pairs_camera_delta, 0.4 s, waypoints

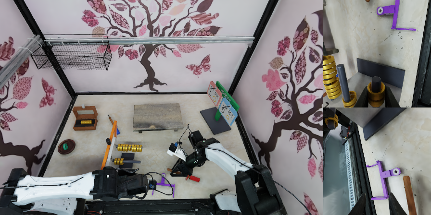R 57 303 778, -75 59 31, 25 -19 95, 35. L -125 305 712, 12 21 97, -4 98 -20, 23. Camera 889, 0 -64 -77

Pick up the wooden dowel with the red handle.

R: position x=+21 y=-2 z=+19 rotation rx=+12.9 ry=+11.8 rz=-15.7 grip=-1 | L: position x=-5 y=+0 z=-1 rotation rx=-0.1 ry=-0.2 rz=+0.3 grip=+20
